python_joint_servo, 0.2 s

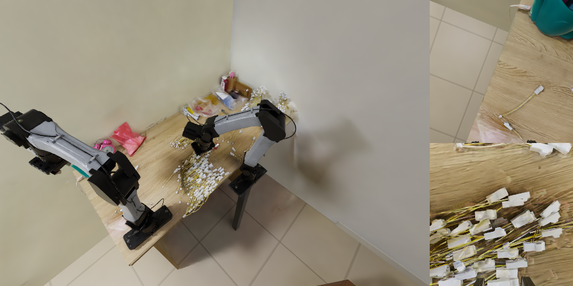R joints 33 75 46 -44 18 39, 215 -93 93, 41 0 -91, 9 -99 4, 27. L joints 24 80 99 -88 0 0, 214 424 296, 27 22 -94, 63 -78 0, 34. Camera -354 126 829, 59 -31 -75, -47 -88 0
right.servo_j([0.576, 1.304, 0.795, -0.760, 0.305, 0.681])
right.gripper.move(0.027)
left.servo_j([0.425, 1.395, 1.720, -1.531, -0.004, -0.004])
left.gripper.move(0.034)

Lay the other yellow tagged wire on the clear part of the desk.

right.servo_j([0.281, 1.194, 0.765, -0.797, 0.345, 0.747])
right.gripper.move(0.028)
left.gripper.move(0.033)
